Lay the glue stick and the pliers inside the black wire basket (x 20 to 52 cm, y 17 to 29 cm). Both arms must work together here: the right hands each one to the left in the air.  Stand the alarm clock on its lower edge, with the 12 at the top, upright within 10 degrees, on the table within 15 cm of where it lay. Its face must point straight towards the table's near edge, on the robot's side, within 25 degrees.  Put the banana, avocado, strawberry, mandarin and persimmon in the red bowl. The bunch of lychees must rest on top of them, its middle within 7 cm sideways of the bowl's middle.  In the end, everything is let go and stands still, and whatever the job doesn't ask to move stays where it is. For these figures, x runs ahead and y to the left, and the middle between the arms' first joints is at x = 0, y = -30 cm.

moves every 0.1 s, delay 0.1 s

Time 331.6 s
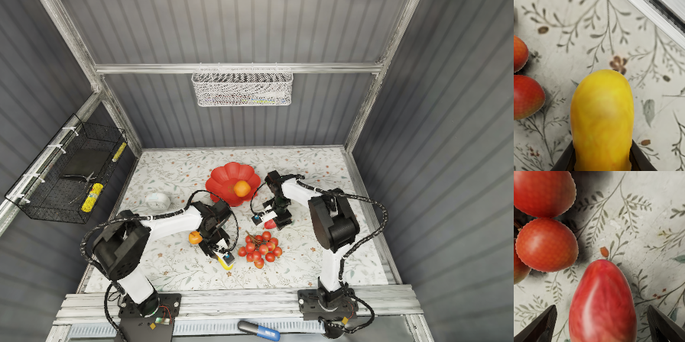C551 R516716354486599492448499585083 L464718322523594474424501435036

L499501499500500500465
L499502499500500500465
L499502499
L499502499
L499502499
L499501499
L498492501
L498482503
L497471513500489502490
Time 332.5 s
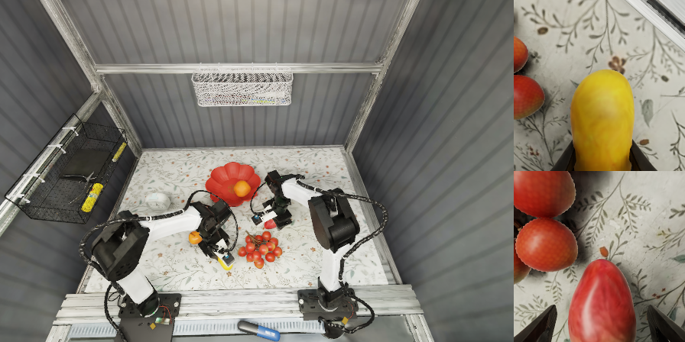C551 R516716354486599492448499585083 L463718321523594474424501435036

L497462523499479503490
L495462540499467504490
L492465550497460506490
L491470562496454507490
L492474572494450507490
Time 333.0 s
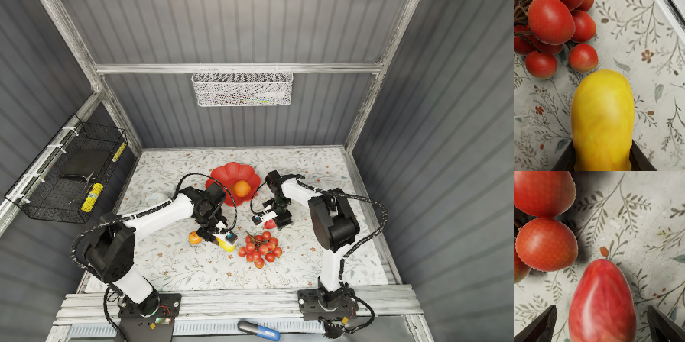C551 R516716354486599492448499585083 L464703334530594484447503415036

L491483578493447507490
L490488581492446506490
L490493582491445504490
L492495584492444503490
L492503585491443501490
